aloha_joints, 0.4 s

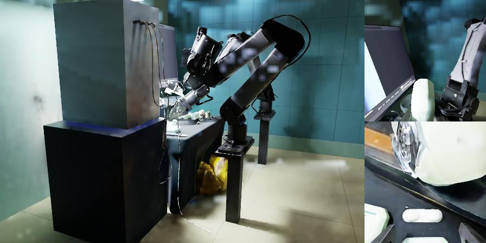R joints 56 119 71 8 22 21, 344 95 39, 69 36 -63, 43 -90 -4, 71. L joints 0 50 14 68 66 -18, 205 157 288, 35 -92 19, -91 -38 -19, 20. Camera -209 1203 270, 40 -89 -21, -91 -41 0
[-0.003, 0.875, 0.240, 1.183, 1.154, -0.315, 0.22, 0.982, 2.081, 1.232, 0.131, 0.387, 0.368, 0.77]

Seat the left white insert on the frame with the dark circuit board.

[-0.001, 0.876, 0.273, 1.125, 1.126, -0.323, 0.10, 0.983, 2.101, 1.257, 0.103, 0.414, 0.355, 0.78]
